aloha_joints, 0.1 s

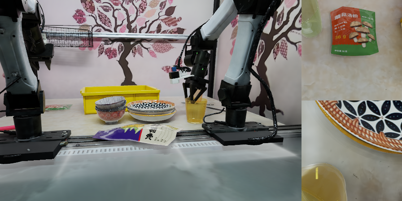R joints 11 76 46 -61 -17 -84, 180 -222 81, -9 28 -96, 99 8 -7, 43. L joints 13 56 50 -39 5 5, 286 360 210, 70 9 -71, 12 -99 0, 34. Camera -530 57 216, 97 -16 -18, -16 -99 0
[0.220, 0.982, 0.872, -0.688, 0.081, 0.080, 0.37, 0.187, 1.333, 0.802, -1.065, -0.303, -1.468, 0.47]

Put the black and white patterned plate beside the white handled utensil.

[0.220, 0.982, 0.872, -0.688, 0.081, 0.080, 0.37, 0.188, 1.322, 0.815, -1.094, -0.303, -1.473, 0.47]
